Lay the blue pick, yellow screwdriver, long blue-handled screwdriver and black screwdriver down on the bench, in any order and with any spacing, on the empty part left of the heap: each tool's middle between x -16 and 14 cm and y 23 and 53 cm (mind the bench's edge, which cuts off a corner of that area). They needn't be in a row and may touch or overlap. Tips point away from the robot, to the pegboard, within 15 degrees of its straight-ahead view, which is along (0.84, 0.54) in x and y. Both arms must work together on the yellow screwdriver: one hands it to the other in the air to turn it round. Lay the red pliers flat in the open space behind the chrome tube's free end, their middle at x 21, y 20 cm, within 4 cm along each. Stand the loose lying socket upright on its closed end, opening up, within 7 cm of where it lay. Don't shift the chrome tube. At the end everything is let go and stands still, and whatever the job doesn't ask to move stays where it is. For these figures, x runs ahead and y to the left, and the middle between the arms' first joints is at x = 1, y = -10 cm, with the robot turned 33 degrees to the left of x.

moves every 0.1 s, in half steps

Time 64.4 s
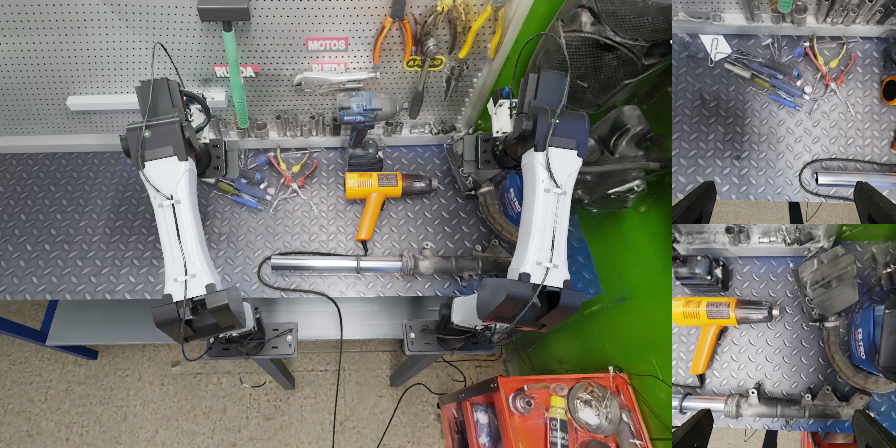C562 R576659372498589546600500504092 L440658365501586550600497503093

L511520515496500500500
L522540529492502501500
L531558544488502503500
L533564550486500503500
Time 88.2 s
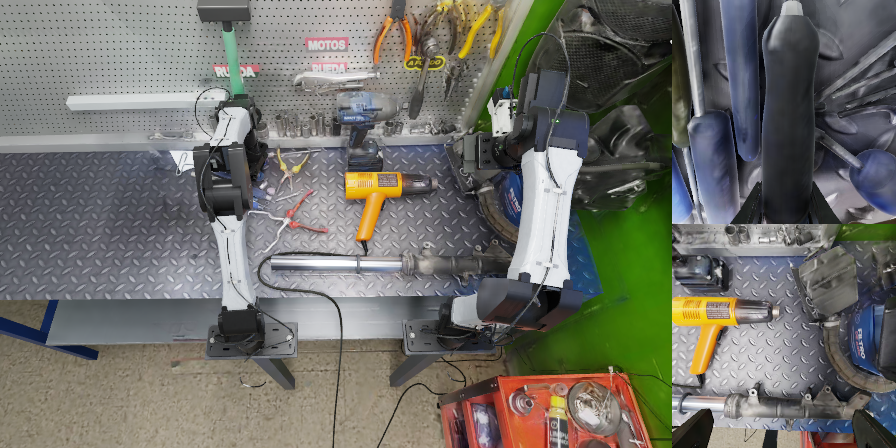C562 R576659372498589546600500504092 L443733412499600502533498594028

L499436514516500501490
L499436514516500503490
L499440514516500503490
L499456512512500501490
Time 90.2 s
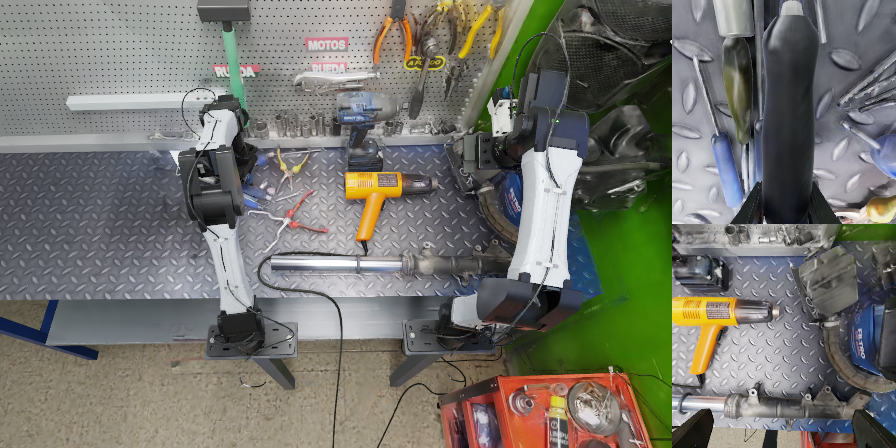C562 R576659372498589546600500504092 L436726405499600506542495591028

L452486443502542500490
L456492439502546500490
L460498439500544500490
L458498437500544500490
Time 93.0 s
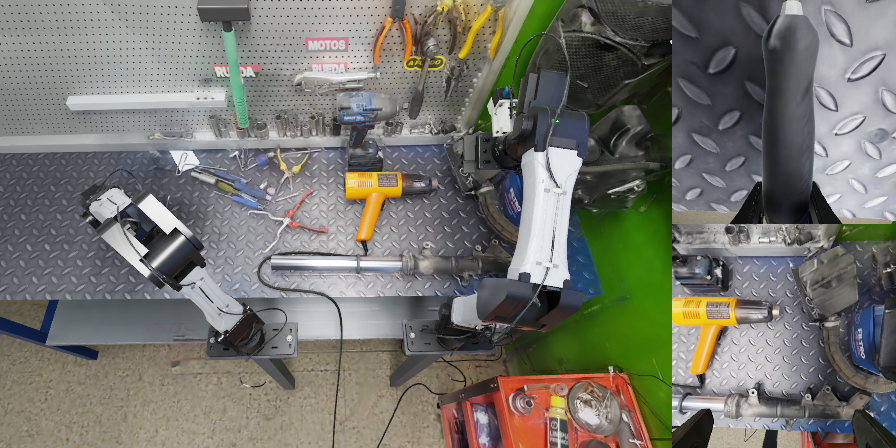C562 R576659372498589546600500504092 L389728346501600502600499505028

L512540493498504494490
L514544493497504492490
L515544491497504492490
L514542493497504492490
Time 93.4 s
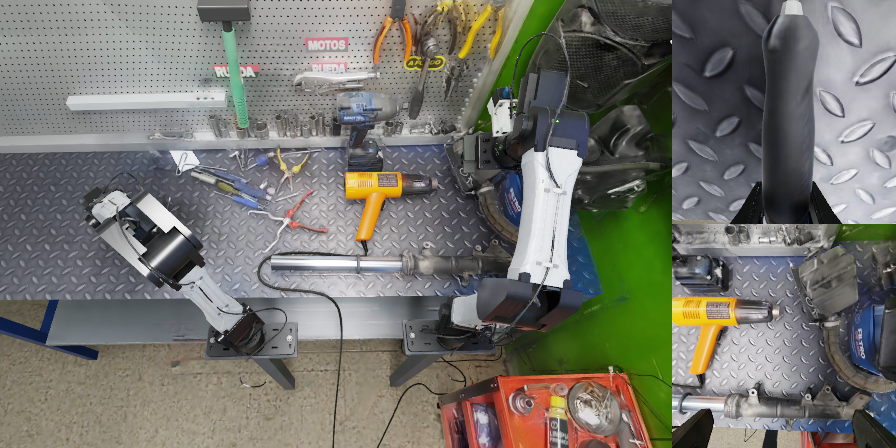C562 R576659372498589546600500504092 L389730346500600502600500505028

L514534493497504492490
L514530493497504490490
L514528493497504490490
L514526493497502492490
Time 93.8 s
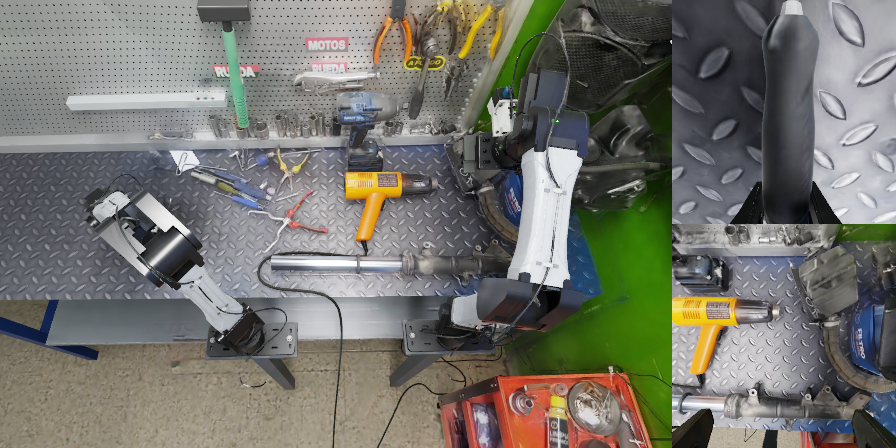C562 R576659372498589546600500504092 L389731346500600502600500505028

L514526493497502492490
L514524493497502492490
L512522495497502492490
L508514497
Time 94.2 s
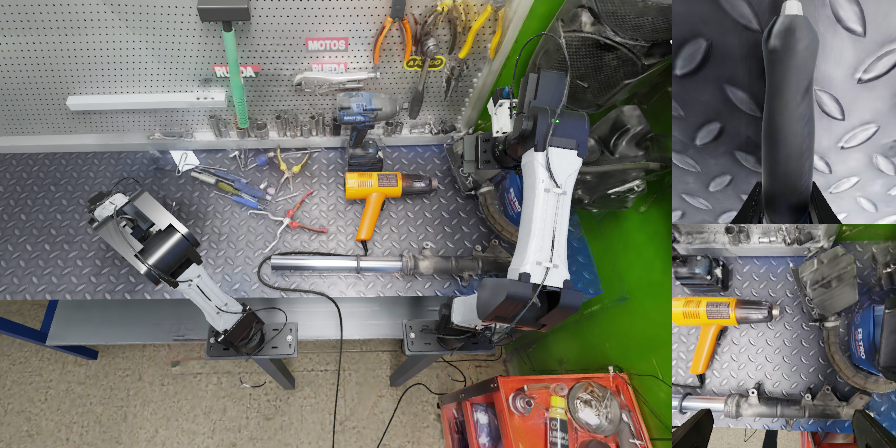C562 R576659372498589546600500504092 L390734345503600500600497504028

L504506500
hold
hold
hold
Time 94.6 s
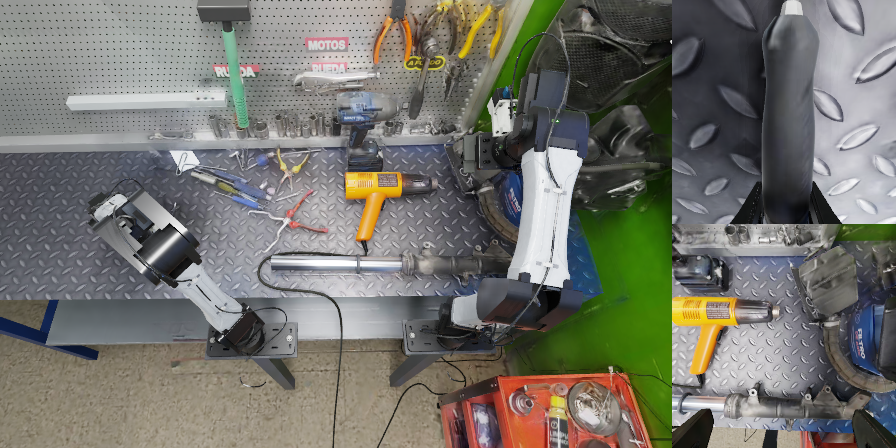C562 R576659372498589546600500504092 L391734345504600500600496504028

hold
hold
hold
L500500500500500500531
L500500500500500500531
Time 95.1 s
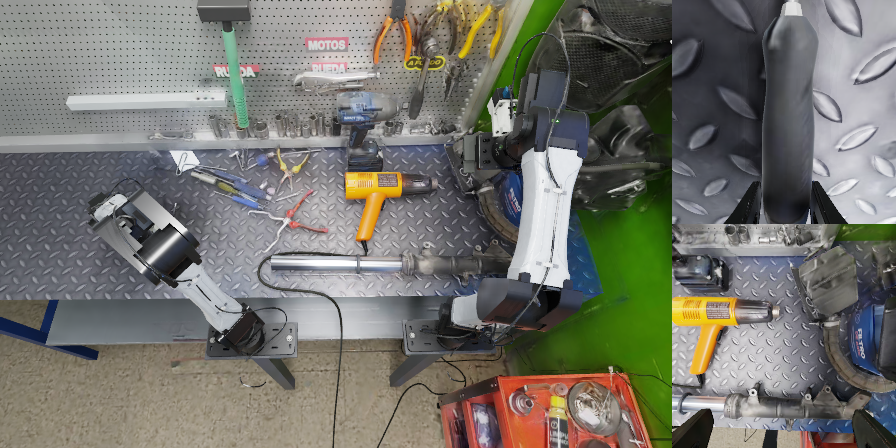C562 R576659372498589546600500504092 L391734345504600501600496504045

L500500500500500500525
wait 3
L494472504507500508500
L489444509511500515500
L493420520518496523500
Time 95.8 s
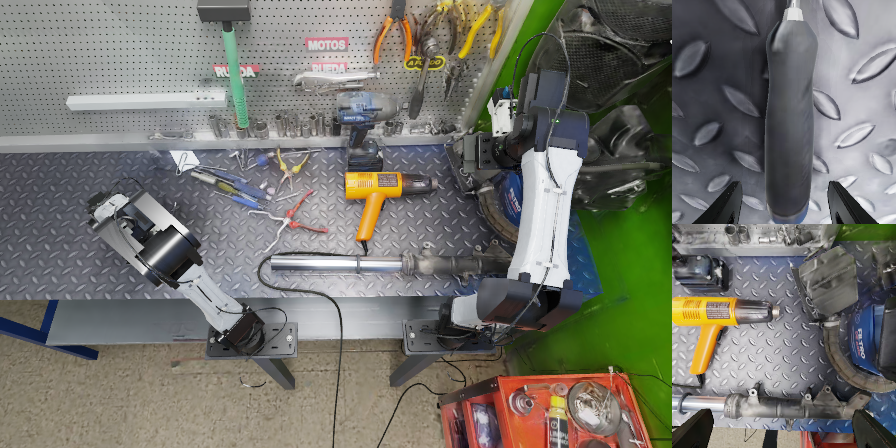C562 R576659372498589546600500504092 L390732346501600503600499504058

L498402534522490529500
L523426547515476521500
L548458559507466510500
L549482549500464504500
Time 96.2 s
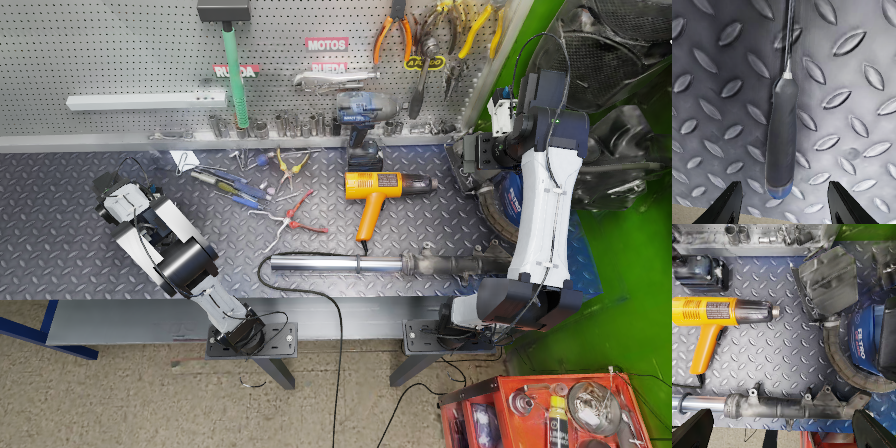C562 R576659372498589546600500504092 L394723354492599511599507511058

L547484547498458502500
L549484549498452502500
L541484547500456504500
L538482558500454504500
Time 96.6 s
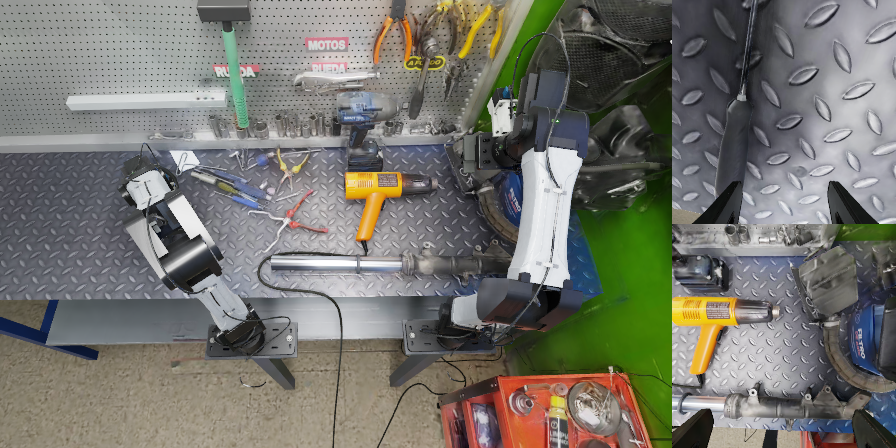C562 R576659372498589546600500504092 L404723361492599507596505527058

L540482559500450504500
L536484558500456504500
L540484559502454504471
L542484561500450506471
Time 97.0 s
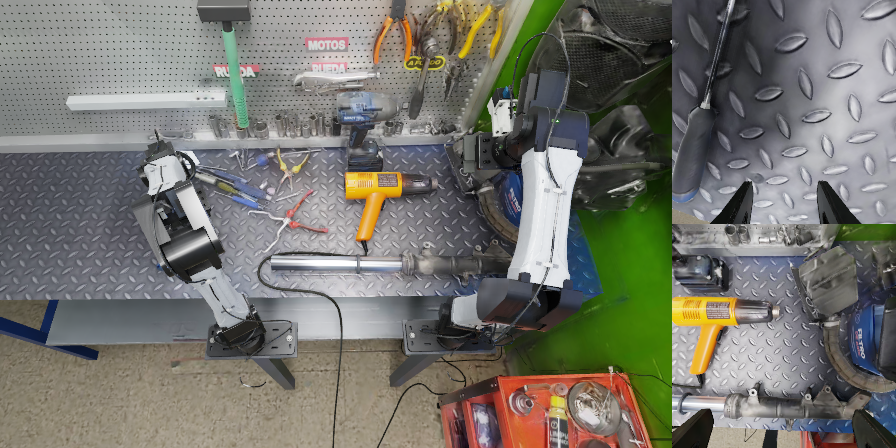C562 R576659372498589546600500504092 L412723369493600504590505544037

L540484557500456506486
L542484559502454506500
L542482563502452506500
L540484557502456506500
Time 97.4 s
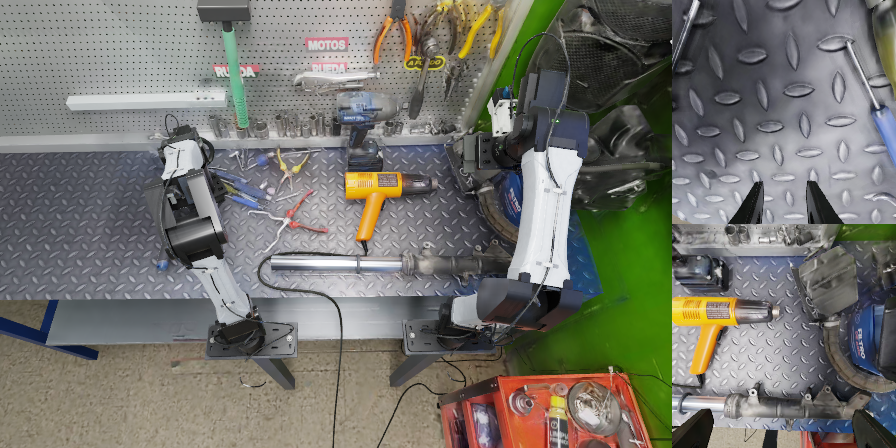C562 R576659372498589546600500504092 L420722379493600502580505560030

L542486561502454506500
L546484561500452506500
L542486559502458506500
L546486561502456506500
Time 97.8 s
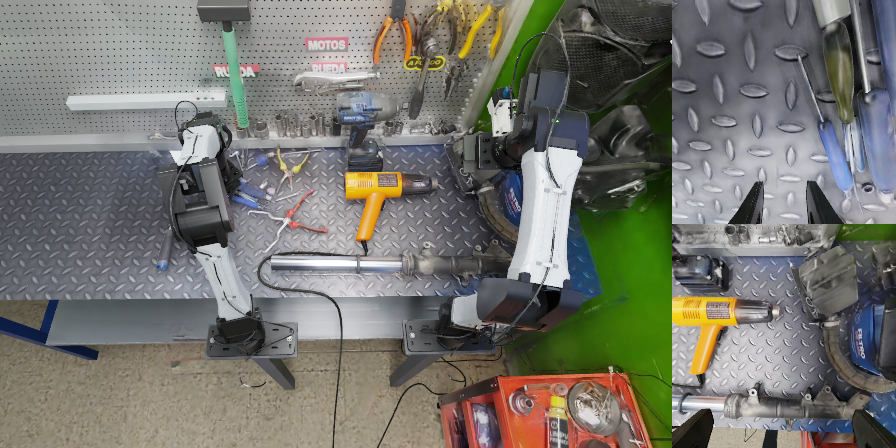C562 R576659372498589546600500504092 L427722386493600499569506572030

L548486563502454506500
L546486559502458506500
L546490555502460504500
L539490547502462504500
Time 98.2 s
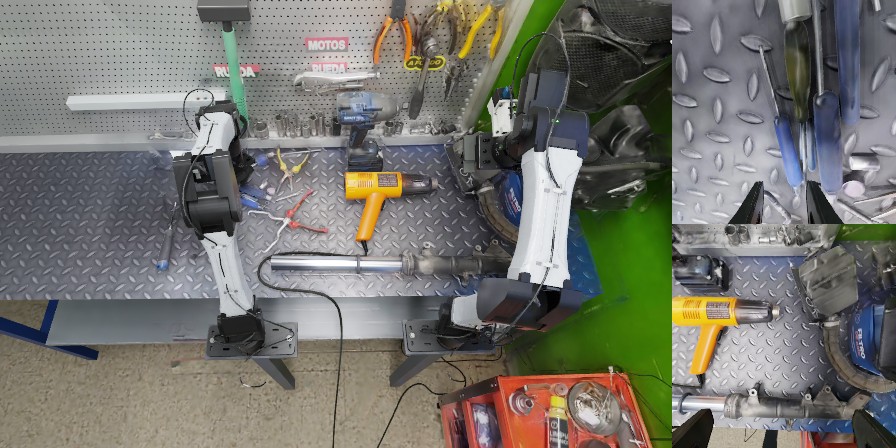C562 R576659372498589546600500504092 L435722395493600496553507584030

L537492546504464504500
L535492540502470504500
L526490528502478502500
L517498521502484502500
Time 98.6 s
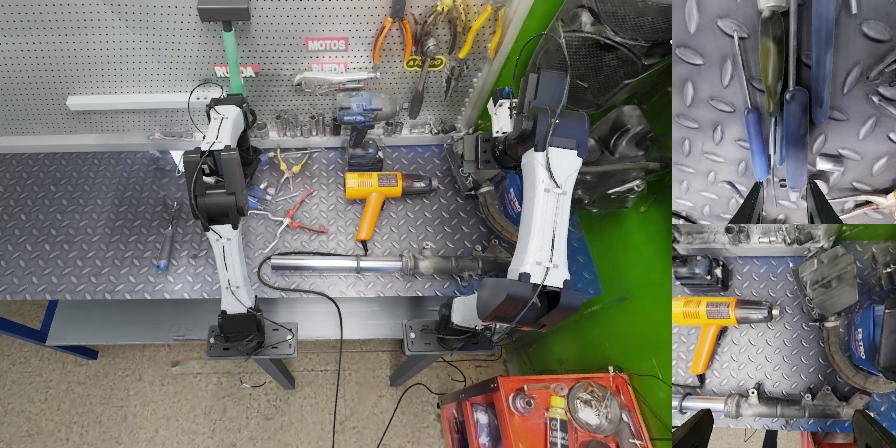C562 R576659372498589546600500504092 L439722400493600495543507590030

L513504513498488502500
L511508513498492504500
L513510513496494504500
L513508513498496504500
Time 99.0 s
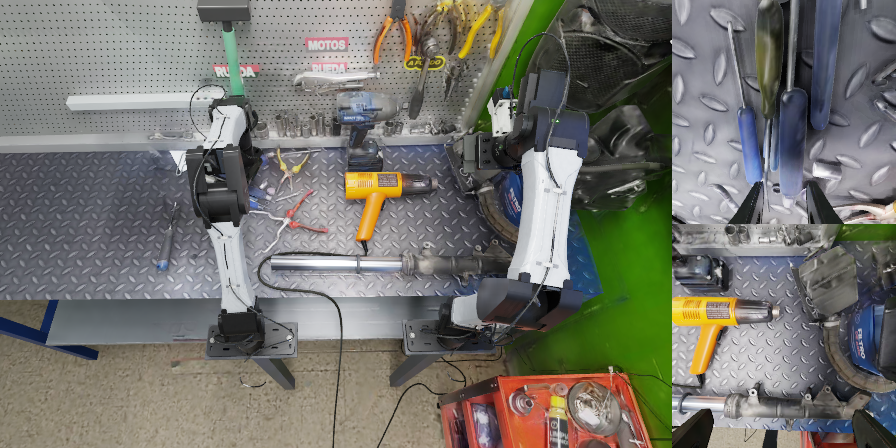C562 R576659372498589546600500504092 L440725401494600493539509592030

L513506513498496504500
L511504513
L511498511
L509494509
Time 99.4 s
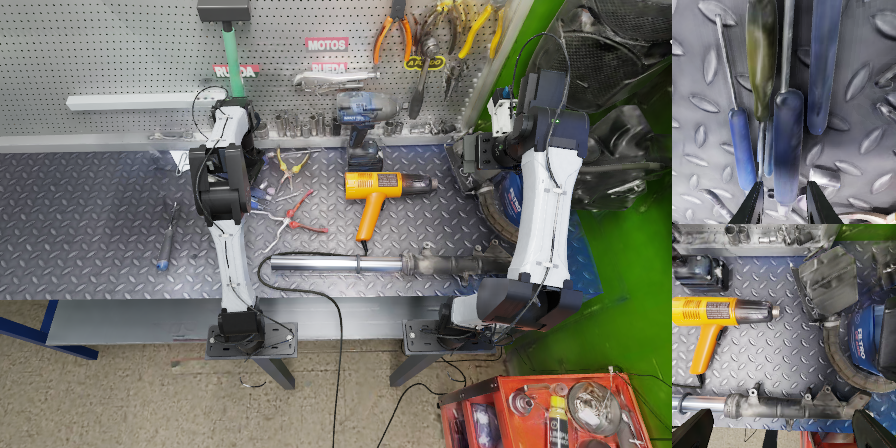C562 R576659372498589546600500504092 L441727402494599492538510592030

L509492509
L507492510
L507492510
L507492510
L506494506
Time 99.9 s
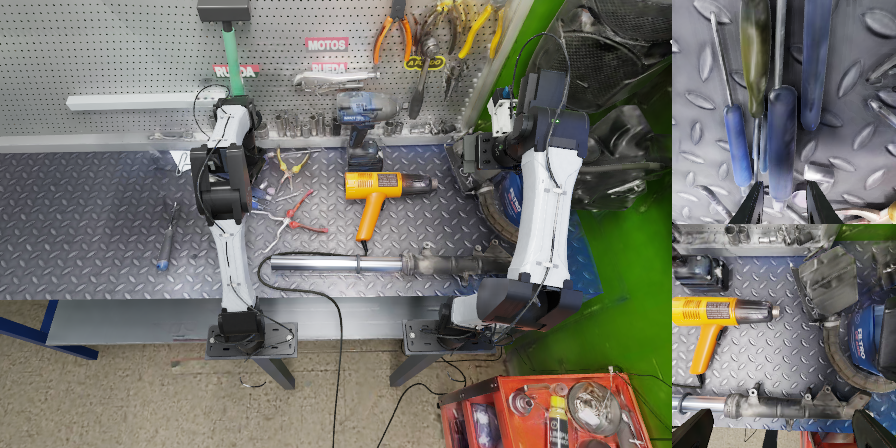C562 R576659372498589546600500504092 L442727403494600492538509592030

L502496502
hold
L494498500
L496500500
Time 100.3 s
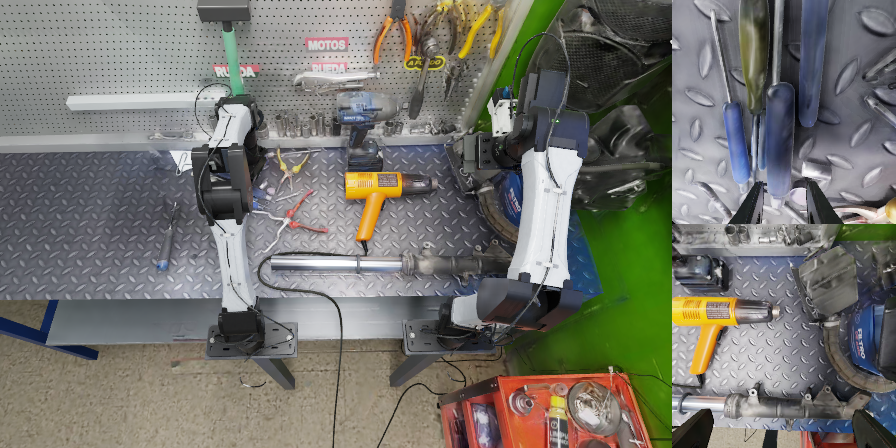C562 R576659372498589546600500504092 L442726403493599492537510592030

hold
hold
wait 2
L498510496496500500500
L498518494492502501500
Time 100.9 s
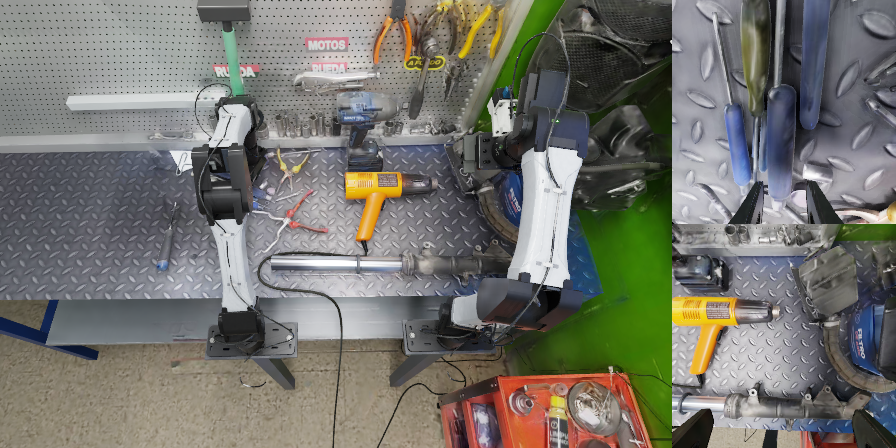C562 R576659372498589546600500504092 L442727403492599491537511592030

L497526492490502501500
L498526494492502501500
L498518496
L498514498
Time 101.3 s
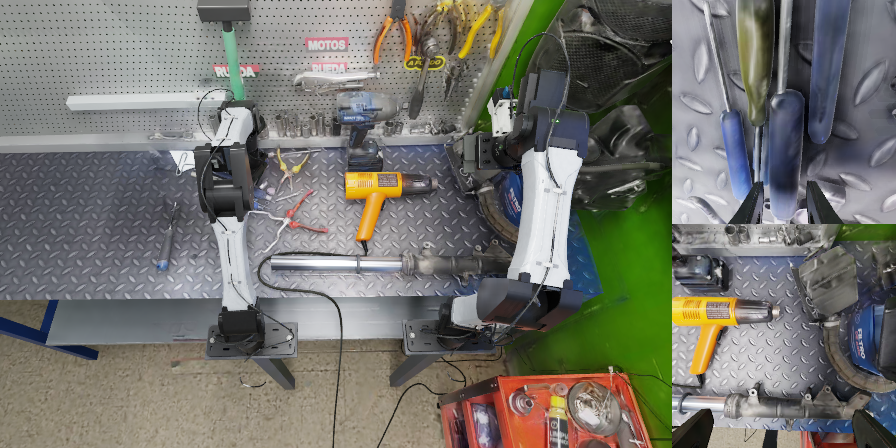C562 R576659372498589546600500504092 L442731402492599487537515592030

L498514498496502500500
L498518494
L498522498
L498518498496502500500
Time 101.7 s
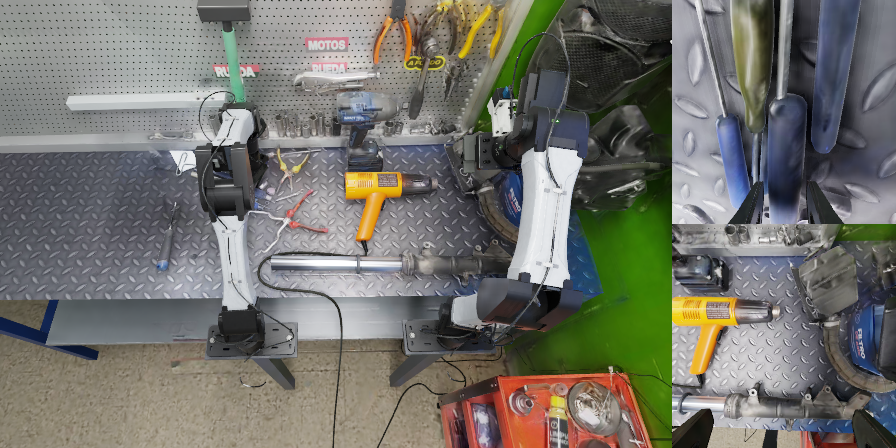C562 R576659372498589546600500504092 L441733401492598485537517591030

L498514496
L498510500
L498504502
hold
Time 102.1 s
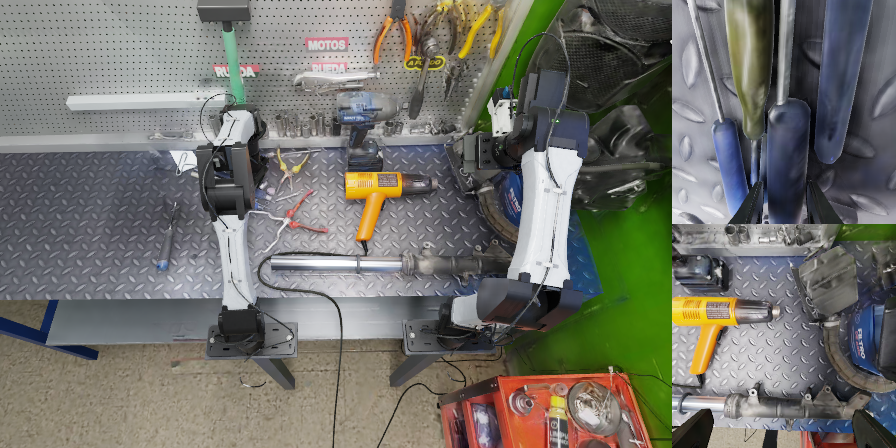C562 R576659372498589546600500504092 L441735401491598483537519591030

hold
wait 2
L498500502502500500471
L498498502502500500471
L500498500502500500478
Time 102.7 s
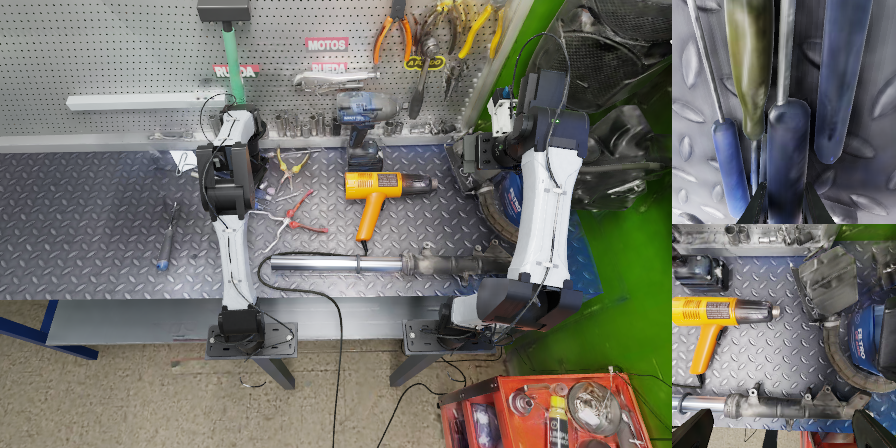C562 R576659372498589546600500504092 L441735401491598483537519591023

L500498500502500500478
L500500500500500500478
L498478504506500500490
L499458508512500501490
L499438512516500501490
L497418514522500503490
L499422510520500503490
L498438506514500501490
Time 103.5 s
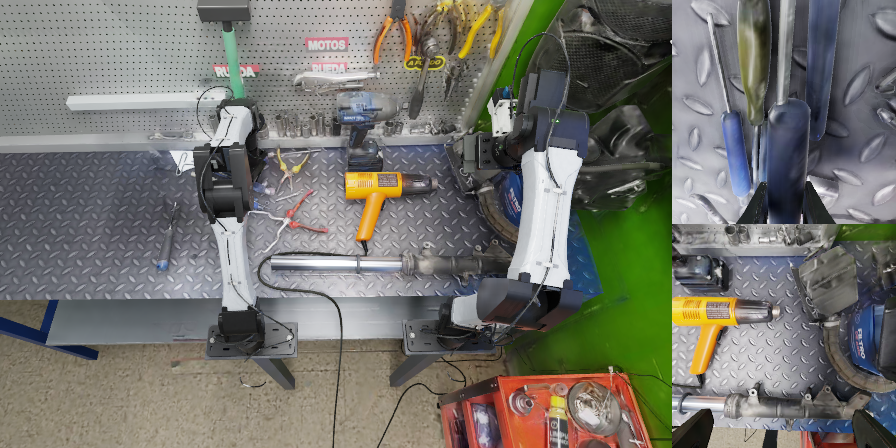C562 R576659372498589546600500504092 L441729403491599489537513592023

L498460500508500501490
L498474498
L500476498
L500476498
L498476498
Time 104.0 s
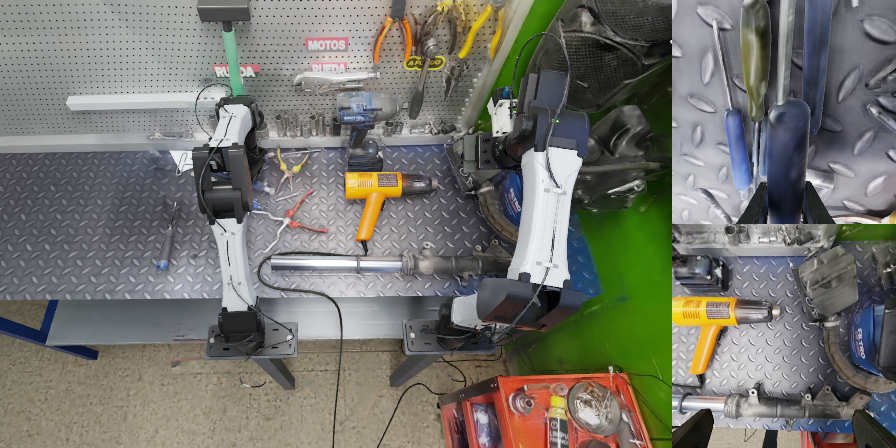C562 R576659372498589546600500504092 L441727403491599492537511592023

L498478498
L500486498
L500498496
L500504496
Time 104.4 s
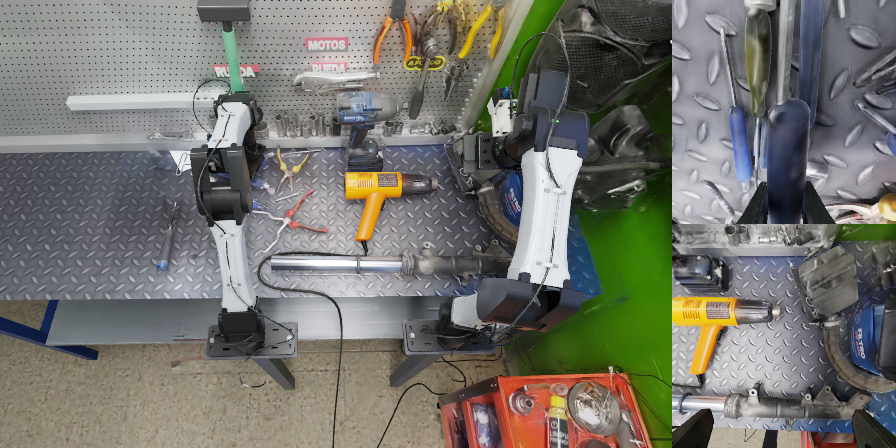C562 R576659372498589546600500504092 L441724403490599494537509592023

L500504496
hold
hold
L491502485498508500490
L482502471498516500490
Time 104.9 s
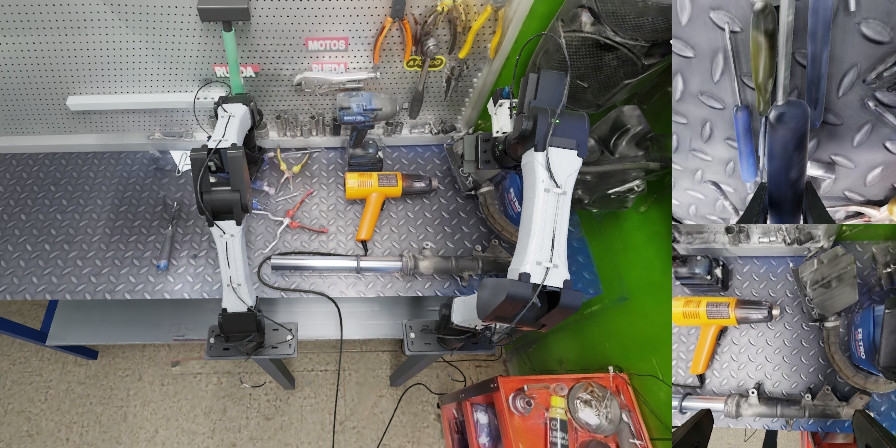C562 R576659372498589546600500504092 L441725401490599492539511591023

L469500452498530500490
L456494445502540502490
L446492435500546502490
L445492433498550502490
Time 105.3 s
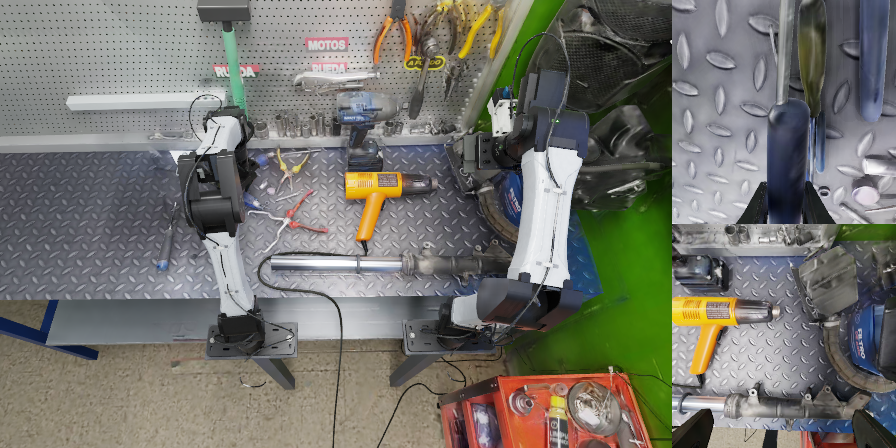C562 R576659372498589546600500504092 L435724390489599493555512583023

L463496458498540502490
L463500458498540502490
L461504453498544502490
L467502458498534500490
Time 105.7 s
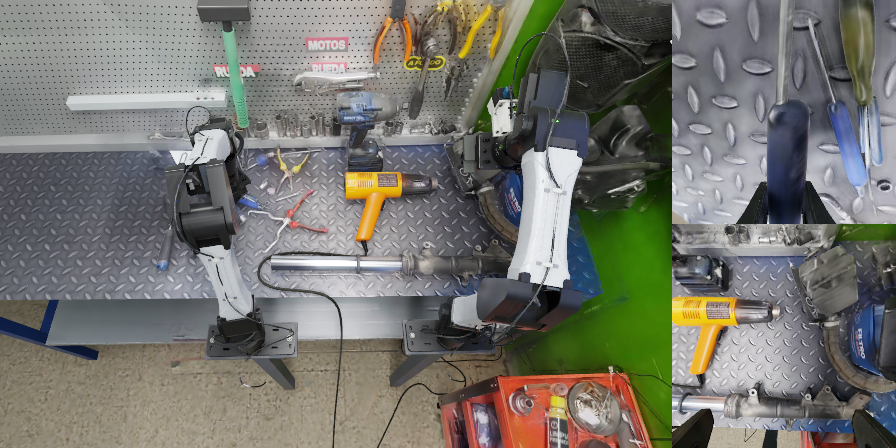C562 R576659372498589546600500504092 L430724381488599494570513571023

L461498457498538502490
L459500455500544502490
L467502460498536502490
L463500456498538502490
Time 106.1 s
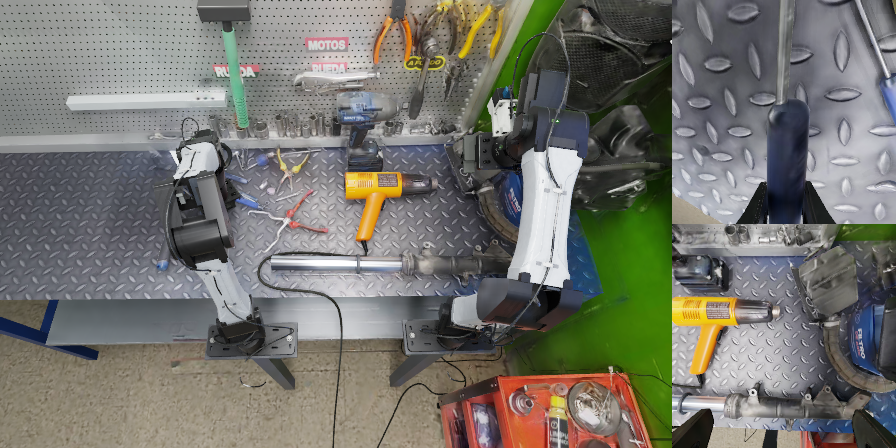C562 R576659372498589546600500504092 L425724373486599495581514557023

L459502453498544502490
L467502460498534500490
L463502458498538500490
L461504455498544500490
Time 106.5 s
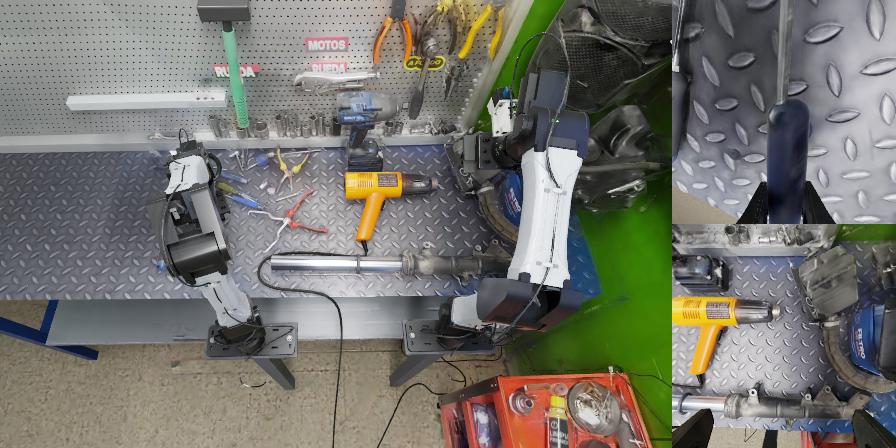C562 R576659372498589546600500504092 L419724364485599497589515543023

L469504462496536500490
L467504460498540500490
L461504455498544500490
L471504460498536498490
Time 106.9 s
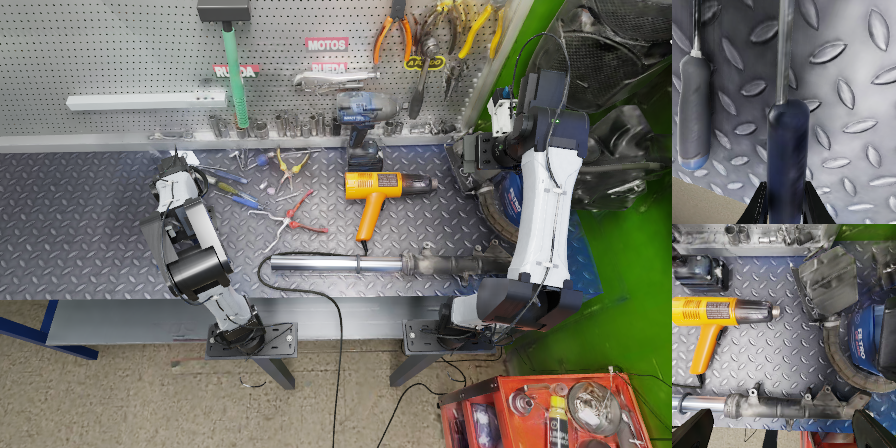C562 R576659372498589546600500504092 L414724356484599498595516529023

L471506462498540498490
L472510464500542500490
L476512468498536498490
L485524485500528496490
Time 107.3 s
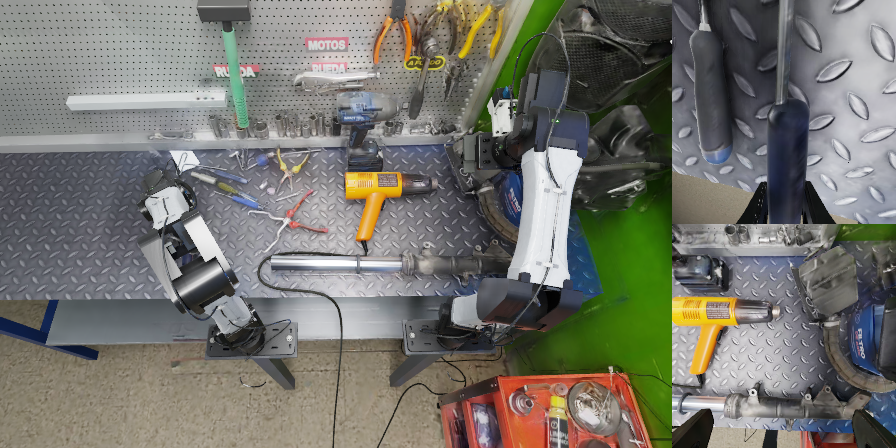C562 R576659372498589546600500504092 L409724348483598499598517511023

L492534499502520496490
L498540498502512494490
L500540498500508494490
L500532500500504494490
